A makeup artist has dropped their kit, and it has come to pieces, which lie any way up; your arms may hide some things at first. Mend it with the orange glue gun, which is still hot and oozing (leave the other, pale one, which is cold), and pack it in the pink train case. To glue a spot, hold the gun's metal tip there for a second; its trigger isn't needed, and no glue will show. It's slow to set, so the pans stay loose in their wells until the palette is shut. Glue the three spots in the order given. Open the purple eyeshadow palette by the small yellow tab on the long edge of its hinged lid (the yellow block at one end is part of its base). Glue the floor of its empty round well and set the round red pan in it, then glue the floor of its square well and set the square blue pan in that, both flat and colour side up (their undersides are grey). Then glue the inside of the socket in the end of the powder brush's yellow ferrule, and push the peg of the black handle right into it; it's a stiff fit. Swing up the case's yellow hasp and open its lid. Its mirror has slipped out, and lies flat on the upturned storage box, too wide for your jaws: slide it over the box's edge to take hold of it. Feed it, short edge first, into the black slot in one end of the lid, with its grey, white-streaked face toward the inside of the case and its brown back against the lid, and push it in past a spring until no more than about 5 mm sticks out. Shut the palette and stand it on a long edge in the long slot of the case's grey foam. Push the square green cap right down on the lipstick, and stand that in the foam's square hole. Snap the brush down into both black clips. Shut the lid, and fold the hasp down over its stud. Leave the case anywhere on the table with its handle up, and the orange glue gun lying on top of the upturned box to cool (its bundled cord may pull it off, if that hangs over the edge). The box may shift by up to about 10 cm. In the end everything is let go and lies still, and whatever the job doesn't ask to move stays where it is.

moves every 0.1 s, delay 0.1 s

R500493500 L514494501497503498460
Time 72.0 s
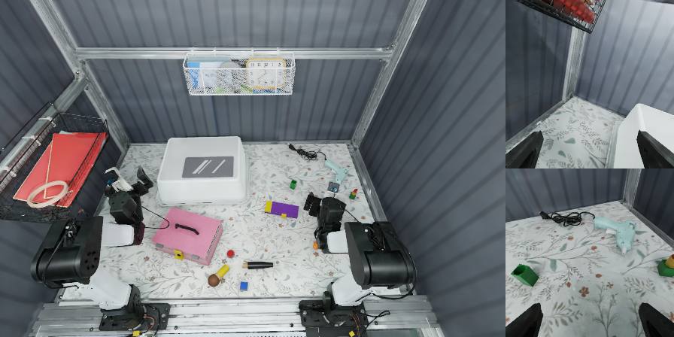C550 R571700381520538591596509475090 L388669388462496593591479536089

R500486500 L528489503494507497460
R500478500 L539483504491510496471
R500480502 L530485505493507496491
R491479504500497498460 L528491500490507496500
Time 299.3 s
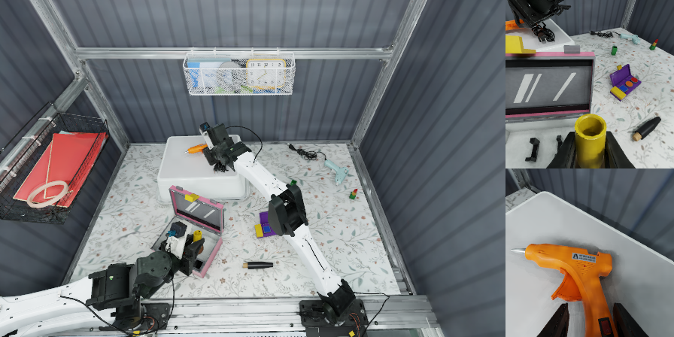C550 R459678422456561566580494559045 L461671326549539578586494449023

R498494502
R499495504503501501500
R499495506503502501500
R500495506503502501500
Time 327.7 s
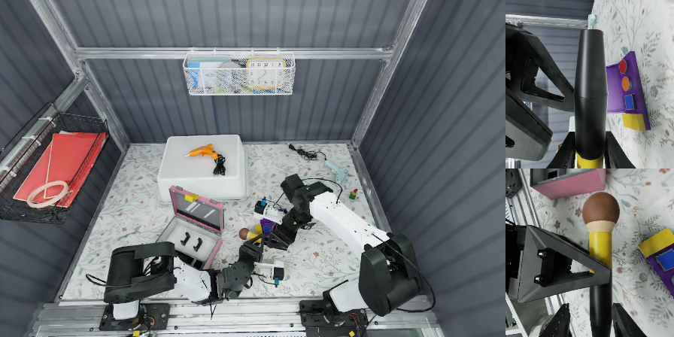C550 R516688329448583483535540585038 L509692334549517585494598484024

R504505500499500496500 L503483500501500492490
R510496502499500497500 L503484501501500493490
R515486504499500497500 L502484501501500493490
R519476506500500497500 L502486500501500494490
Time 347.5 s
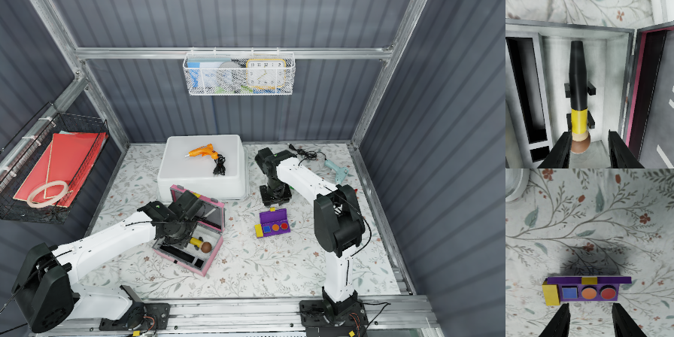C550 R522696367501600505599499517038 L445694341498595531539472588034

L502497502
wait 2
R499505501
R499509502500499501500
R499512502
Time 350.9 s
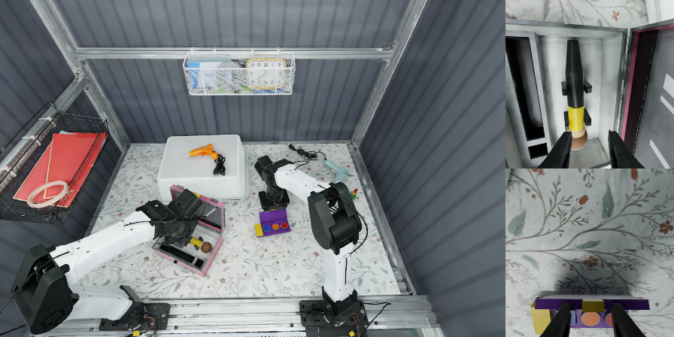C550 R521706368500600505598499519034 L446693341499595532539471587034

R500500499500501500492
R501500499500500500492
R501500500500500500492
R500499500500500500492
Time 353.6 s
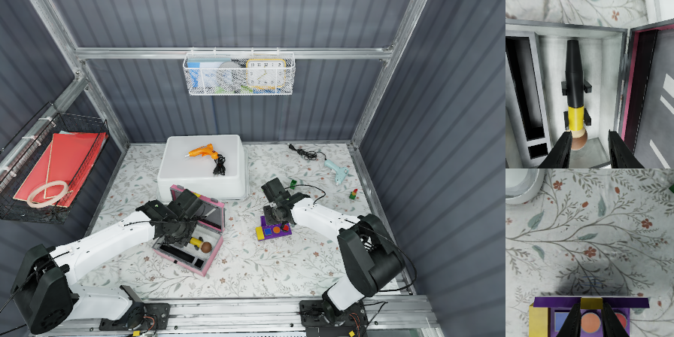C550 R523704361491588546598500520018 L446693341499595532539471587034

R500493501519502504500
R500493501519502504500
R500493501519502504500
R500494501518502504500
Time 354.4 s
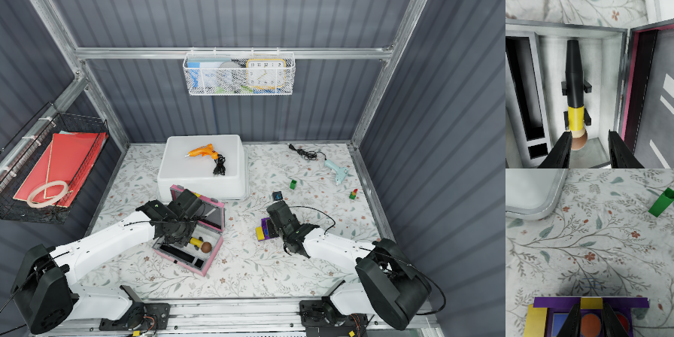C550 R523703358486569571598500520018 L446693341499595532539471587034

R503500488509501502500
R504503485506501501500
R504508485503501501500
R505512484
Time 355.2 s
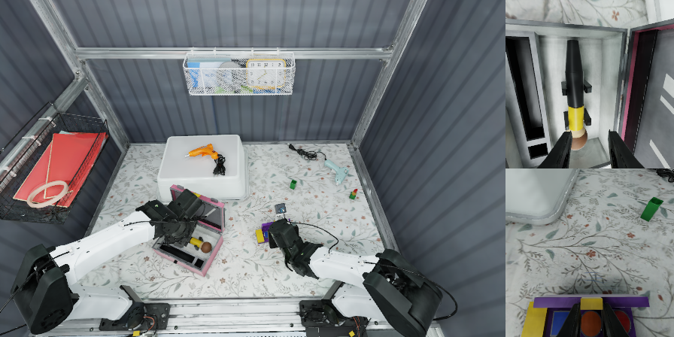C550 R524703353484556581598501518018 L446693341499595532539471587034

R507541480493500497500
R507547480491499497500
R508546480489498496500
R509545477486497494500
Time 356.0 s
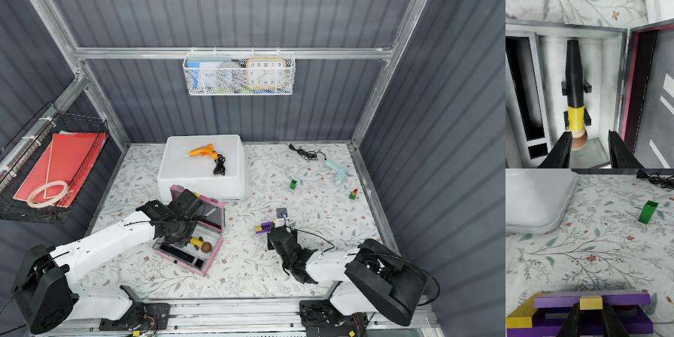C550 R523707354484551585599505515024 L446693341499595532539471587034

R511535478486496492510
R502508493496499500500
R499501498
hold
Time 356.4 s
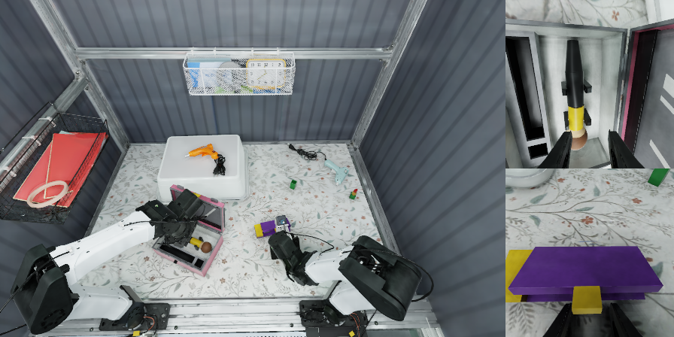C550 R526716348487562577598499517033 L446693341499595532539471587034

R501491493
R502481487
R503473484
R505468486
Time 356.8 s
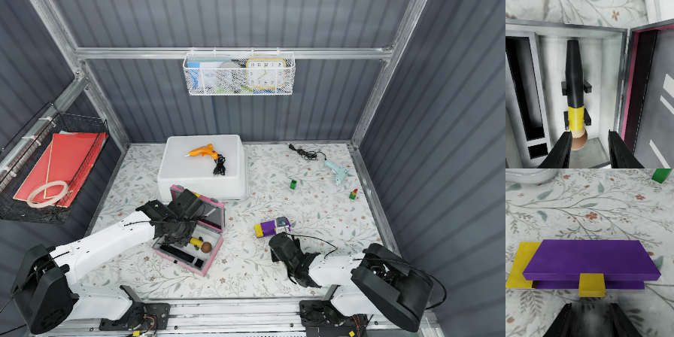C550 R525713343482563575598502521033 L446693341499595532539471587034

R506478493502503498500
R505483501503505498500
R504488507504505498500
R501486510505505500500
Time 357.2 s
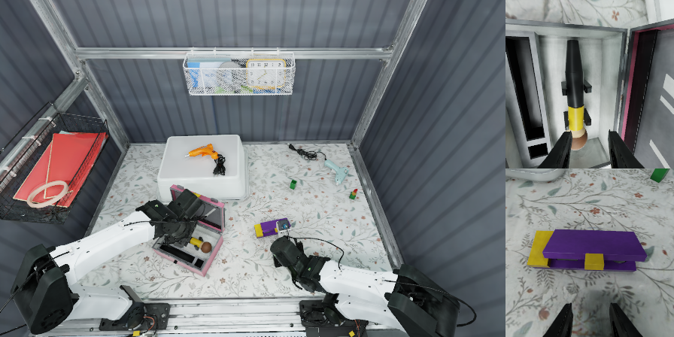C550 R527711338484567572597499522033 L446693341499595532539471587034

R497483513507505502500
R495481514508504503500
R495482513507504504500
R496487509506502503500
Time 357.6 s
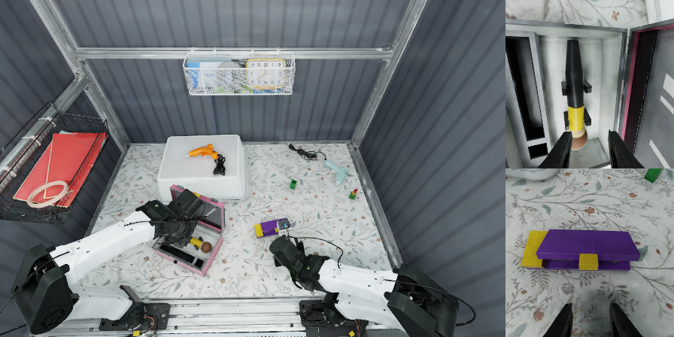C550 R527709340486565575598498520033 L446693341499595532539471587034

R497492506504501502500
R498496503
R499498501
hold
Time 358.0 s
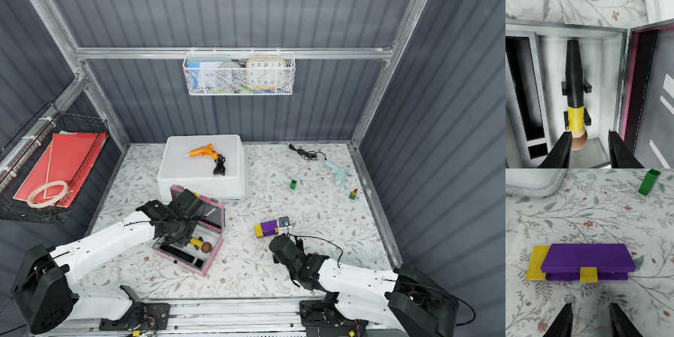C550 R527707342486562577598499518033 L446693341499595532539471587034

hold
hold
R497499510
R495498520
R491497528
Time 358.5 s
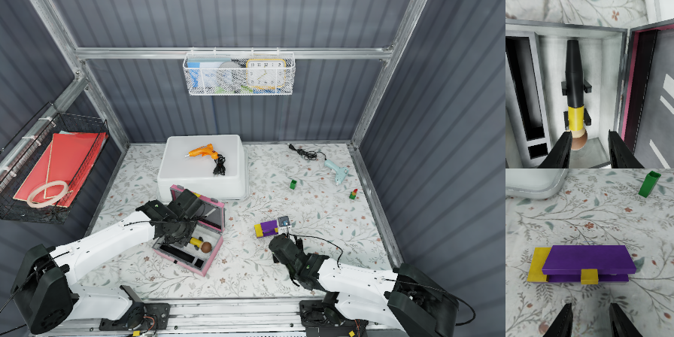C550 R527707344487562577598499517033 L446693341499595532539471587034

R488496531
R488503523500496502500
R490511514500496502500
R493515505499496502500
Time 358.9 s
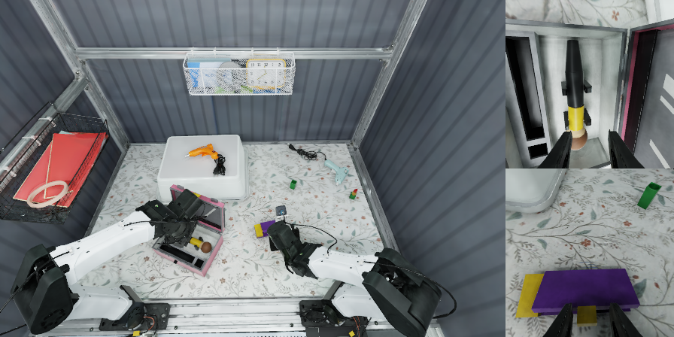C550 R524707353488562578599499517033 L446693341499595532539471587034

R495516501499497501500
R499516499
R501517497498498500500
R502516496498498500500
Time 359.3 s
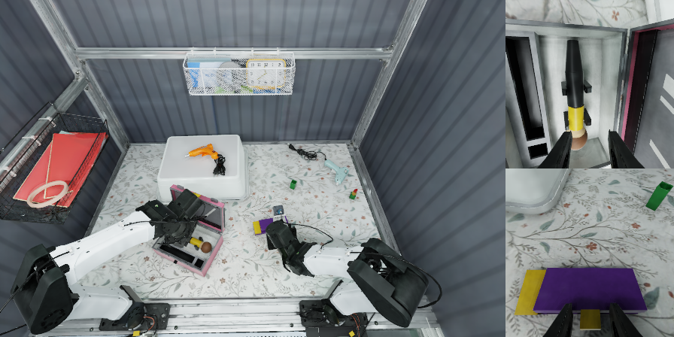C550 R523709354486561578598500517033 L446693341499595532539471587034

R503515495498498500500
R503512495497498499500
R503511495497498499500
R503502496497498499500
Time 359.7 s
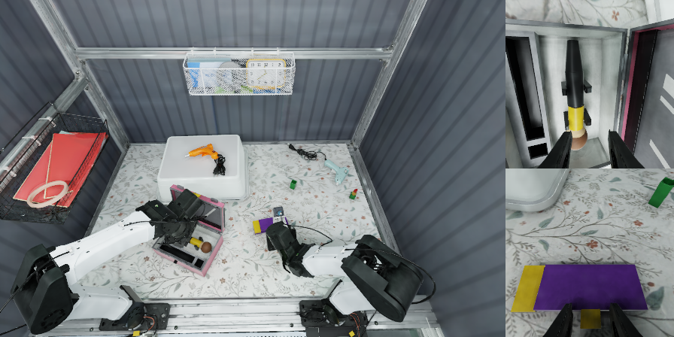C550 R523711354486560579598500517033 L446693341499595532539471587034

R503494496497498499500
R503483496497498499500
R501473497497498499500
R502482497496499498500
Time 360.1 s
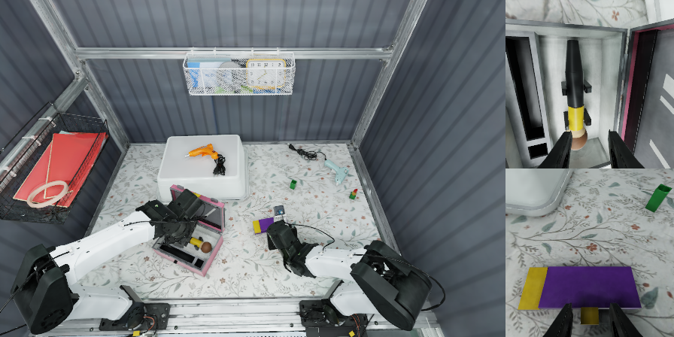C550 R522702355484558580598502518033 L446693341499595532539471587034

R504498494495499497500
R507513492493499495500
R506514492494499496500
R504511494495499497500
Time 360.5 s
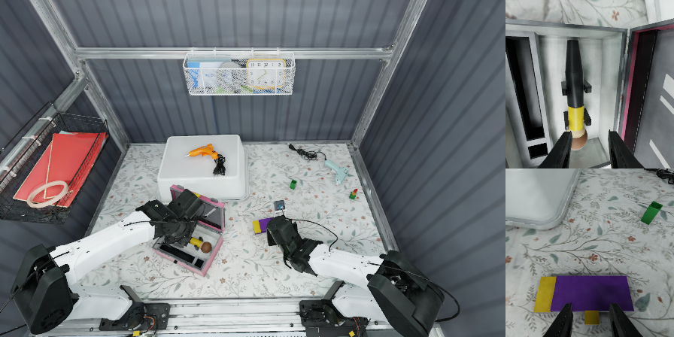C550 R523701354485559579598501518033 L446693341499595532539471587034

R503510495496499498500
R503508496497499499500
R502506497
R502505498
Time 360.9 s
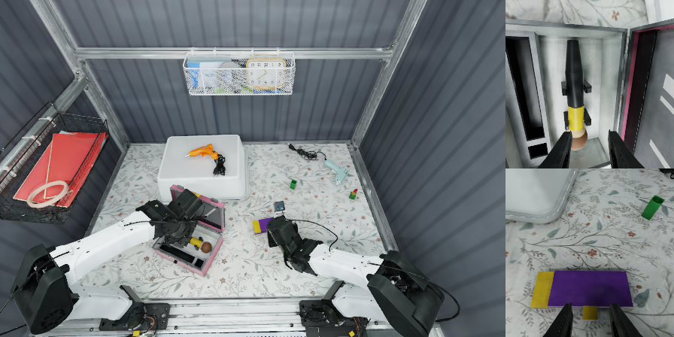C550 R523702353485561578598501518033 L446693341499595532539471587034

R502505498
R502504499
R501502499
hold
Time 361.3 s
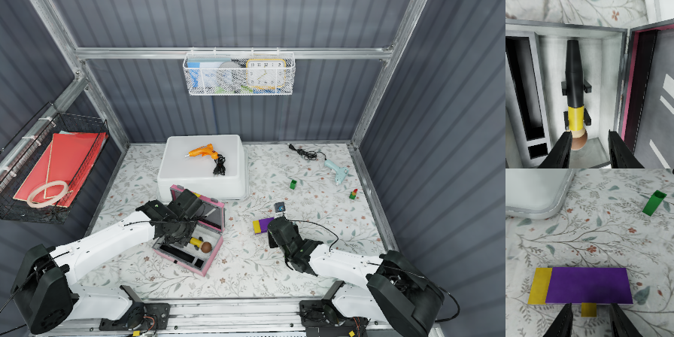C550 R524704353485563577598500519033 L446693341499595532539471587034

hold
hold
R498502505
R496504510
R495505514
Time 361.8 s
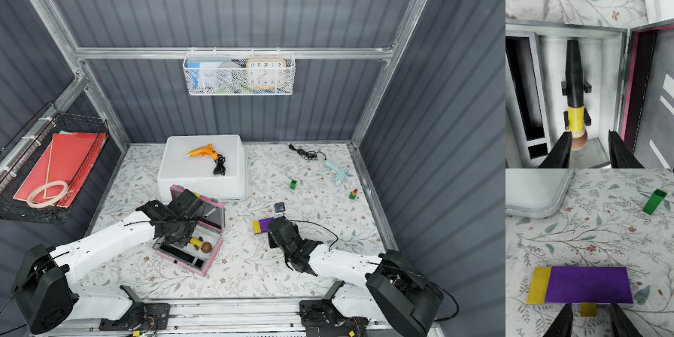C550 R524705353486564576598499518033 L446693341499595532539471587034

R492502517
R491500515503499502500
R490500512504499503500
R491495510504499504500
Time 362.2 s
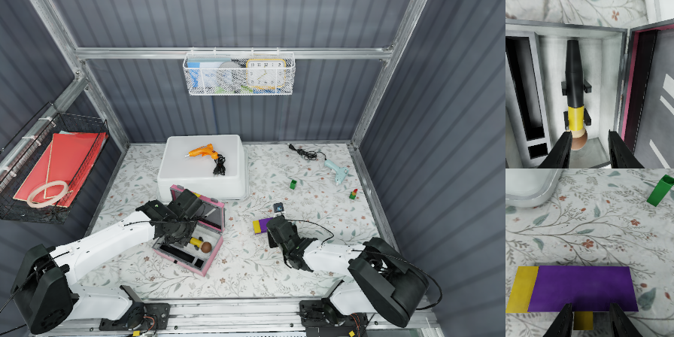C550 R524710355488566575598497518033 L446693341499595532539471587034

R492496508504499504500
R495499506503499503500
R496503505
R498505503
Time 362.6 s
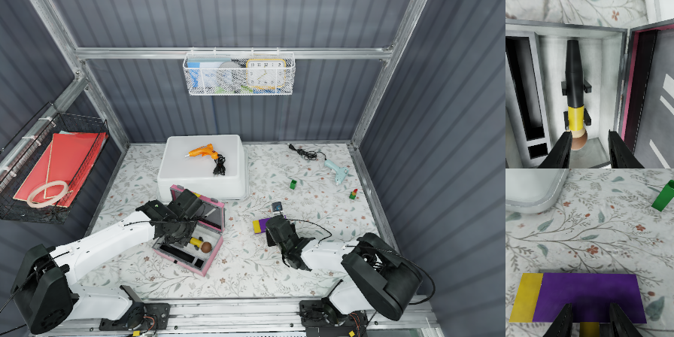C550 R523711357486564576598499519033 L446693341499595532539471587034

R498505503
R498505502
R499505502
R500506500
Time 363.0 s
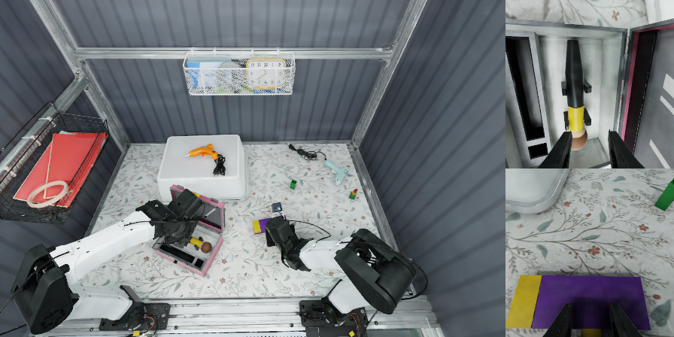C550 R522711358485562577598501519033 L446693341499595532539471587034

R501506499
R502506498
R502506497
R503506497
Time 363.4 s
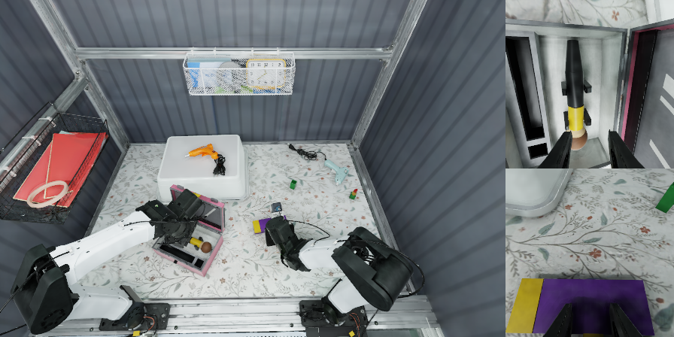C550 R521711358484561578598501519033 L446693341499595532539471587034

R502506497
R502506497
R502506497
R503506497498500498500
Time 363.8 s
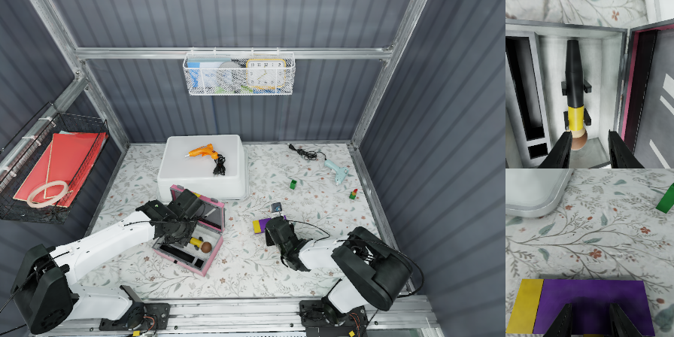C550 R521711358484561578598502519033 L446693341499595532539471587034

R503506497498500498500
R503506497498500498500
R503506497498500498500
R503506497497500498500
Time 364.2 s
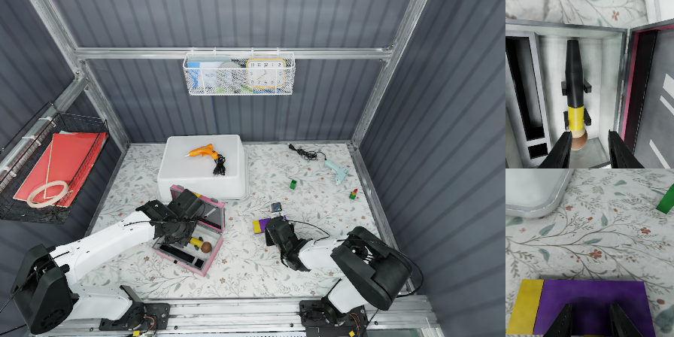C550 R521711358484560578598501519033 L446693341499595532539471587034

R503506496497500498500
R503505497
R503505497
R503505497
R503504497
R503504497
R503504497
R503504498
R503504498
R503504497
R503504498
R503504498
R503497498
R503489497
R503477499497498495531
R500465502497495492531
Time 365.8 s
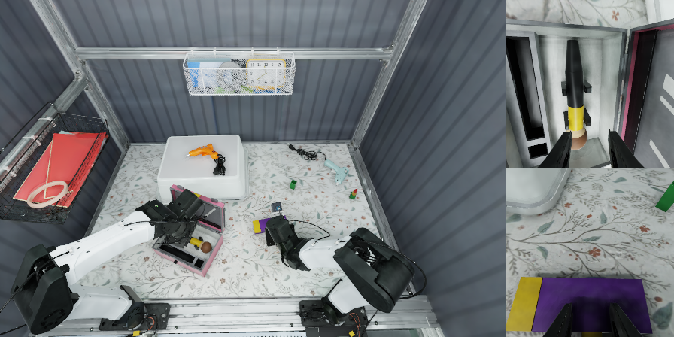C550 R523711357486565575598499519047 L446693341499595532539471587034

R496465508497490489517
R490466515499486489500
R490469518500483489500
R488470519500481489500
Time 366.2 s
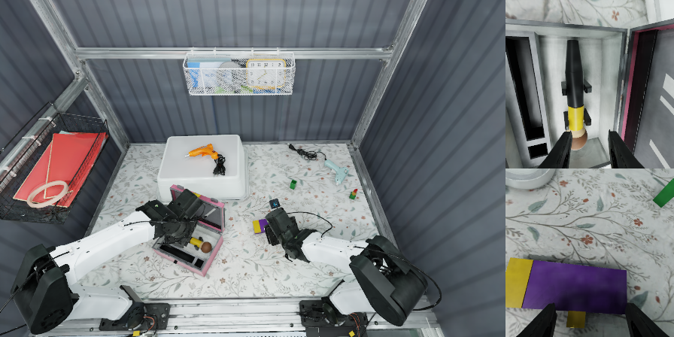C550 R526709355492576564594485530064 L446693341499595532539471587034

R487470520500479489500
R487469521500478490500
R488470520500477491500
R488472520500477492500
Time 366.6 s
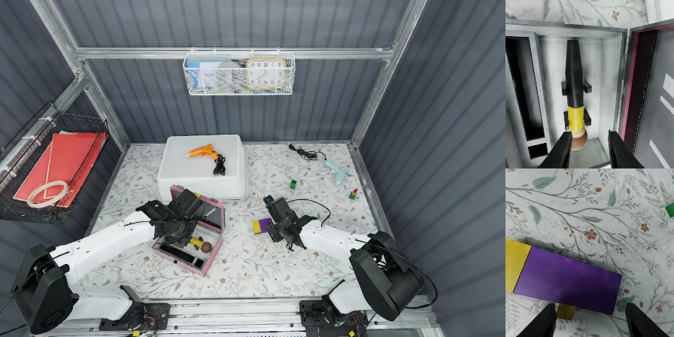C550 R528707356494586551582475552064 L446693341499595532539471587034

R488476519500476493500
R489478519500475494500
R489480520500475495500
R489481521500474497500
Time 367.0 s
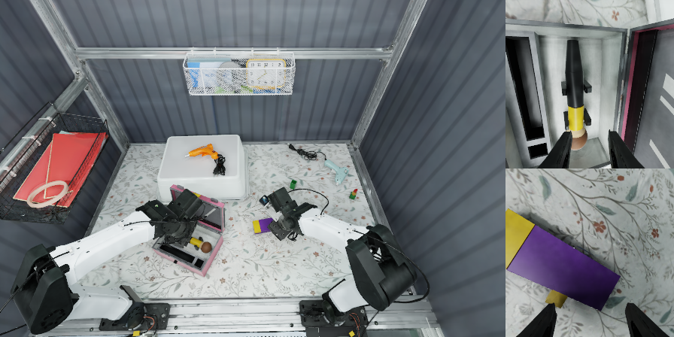C550 R530707356495592539567474569064 L446693341499595532539471587034

R488482522500474498500
R489482521500473499500
R489482521500472501500
R489482521500472502500
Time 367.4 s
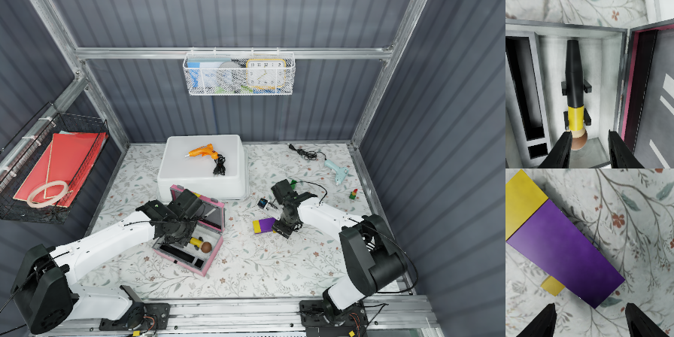C550 R532709356494597525548481586064 L446693341499595532539471587034

R490482521500472503500
R490483520500471505500
R490483519499471506500
R491484519499471508500
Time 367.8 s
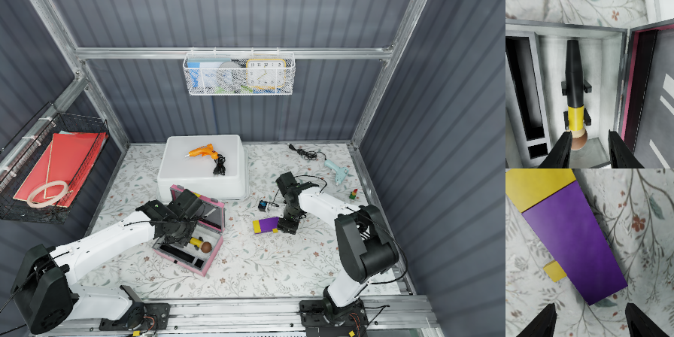C550 R534709357490599510526493596064 L446693341499595532539471587034

R491483519500470509500
R492483517500470511500
R492483516500471513500
R492483516501471514500
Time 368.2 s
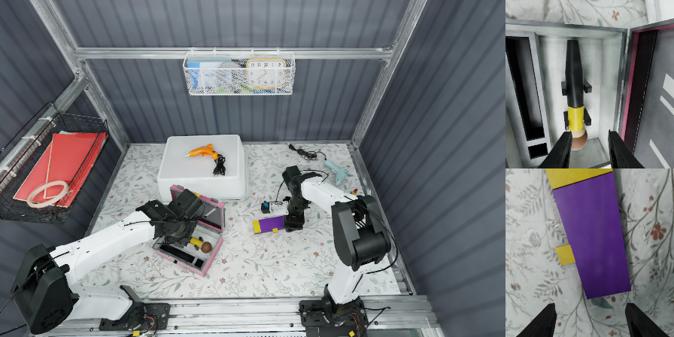C550 R535708357484599495502505600064 L446693341499595532539471587034

R491484516504478512500
R489485516507485509500
R488486516509491507500
R488487519510495506500
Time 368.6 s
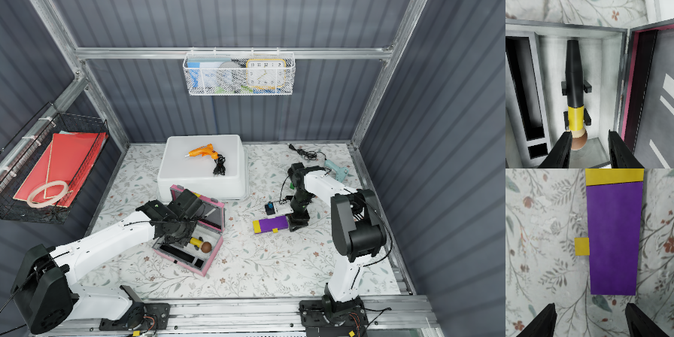C550 R536708356479597486485511598064 L446693341499595532539471587034

R488487521510497506500
R488487522510498505500
R490489520510499504500
R493492515508499503500
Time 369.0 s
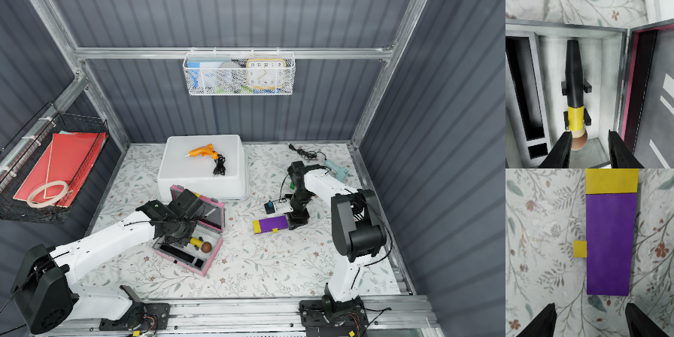C550 R534705359476597490483506598064 L446693341499595532539471587034

R496496509505500502500
R498496505503500501500
R499496503
R500496502
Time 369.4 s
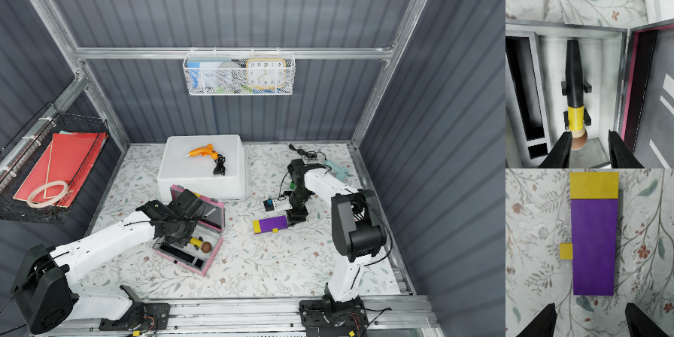C550 R533705361474596493483502599064 L446693341499595532539471587034

R500496501
R500497500
hold
hold
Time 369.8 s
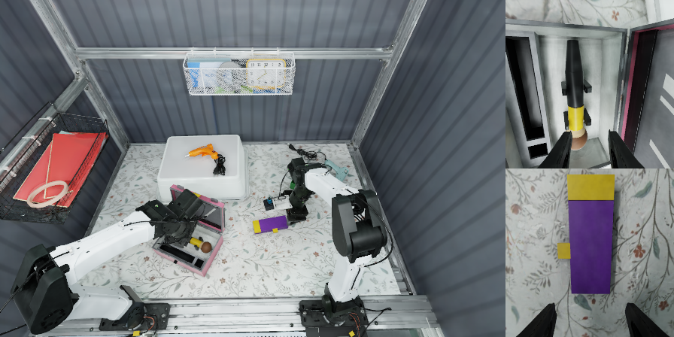C550 R533704362474596495483501599064 L446693341499595532539471587034

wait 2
R499510499
R497518499
R497519499
R497525496498499499500
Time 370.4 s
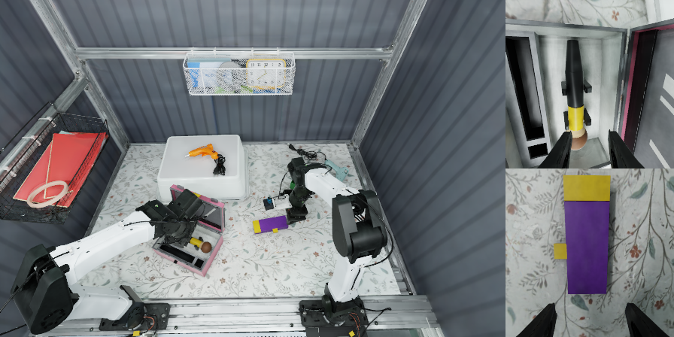C550 R533705363474596497482499598064 L446693341499595532539471587034

R498527495
R498529495497500498500
R499527494497500498500
R500524495497501498500
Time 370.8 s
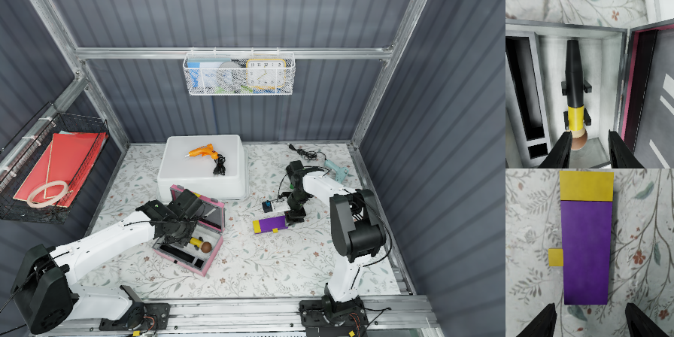C550 R532709363473596497481498598064 L446693341499595532539471587034

R500523495497501498500
R501523495496501498500
R501523494496501498500
R501522493496501498500
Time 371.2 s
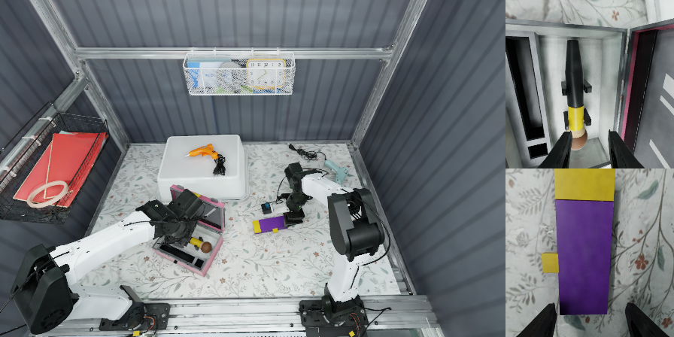C550 R531712363473596498481497598064 L446693341499595532539471587034

R501521493496501498500
R501519493495501498500
R502518493495502498500
R502517493495502498500
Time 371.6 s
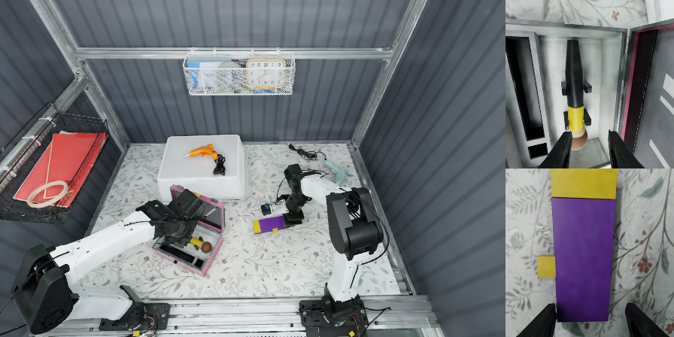C550 R531713363473596498481497598064 L446693341499595532539471587034

R502515493496502498500
R502515492496501498500
R502515492496501498500
R502513493496501498500
